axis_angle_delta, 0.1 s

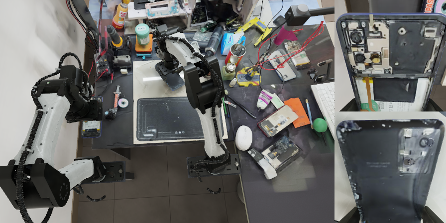R 406 -85 38, -5 -1 -100, 48 -88 -2, 72. L 196 230 131, -1 -1 -100, 0 -100 1, 74. Camera -44 -47 864, 32 -1 -95, -6 -100 -1

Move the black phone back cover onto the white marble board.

right position: 1.2 0.2 0.1; rotation: 0.17 -0.75 0.64 2.3; gripper: 5.6
left position: 0.0 0.0 0.0; rotation: 0.01 0.28 0.96 0.1; gripper: 5.6
